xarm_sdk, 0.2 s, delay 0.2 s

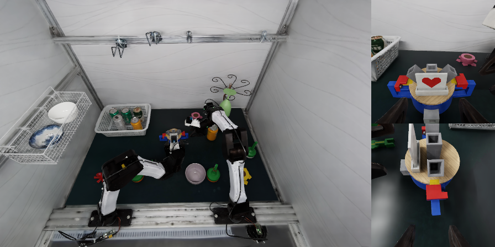R 446 -110 108, 1 69 -72, 100 0 1, 41. L 373 -2 126, 99 7 -14, 7 -100 -2, 65. Camera -135 -60 882, 65 -1 -76, -2 -100 0
right.set_servo_cartesian([446.3, -109.8, 108.3, 179.4, -43.7, 90.5])
right.set_gripper_position(393)
left.set_servo_cartesian([373.1, -1.5, 125.7, -170.5, -82.1, -5.5])
left.set_gripper_position(623)

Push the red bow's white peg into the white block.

right.set_servo_cartesian([451.7, -110.3, 107.1, 180.2, -37.8, 94.2])
right.set_gripper_position(398)
left.set_servo_cartesian([339.6, 61.9, 136.7, -153.5, -71.1, -17.5])
left.set_gripper_position(561)
